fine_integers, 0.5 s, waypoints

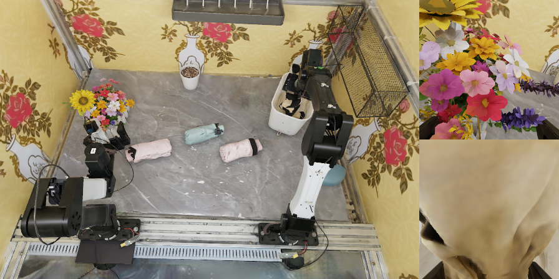R 533 -371 149, 53 -11 -84, -36 -93 -10, 72. L 322 341 144, 98 17 -11, 19 -96 20, 91. Camera -191 -14 927, 52 -1 -85, 2 -100 3
53315,-37061,14882,29473,-5943,8813,7220,32238,34080,14443,22813,4390,20837,9100

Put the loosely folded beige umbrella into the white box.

53456,-37454,13392,29345,-6308,8573,3178,32237,34090,14453,22811,4395,20843,9100
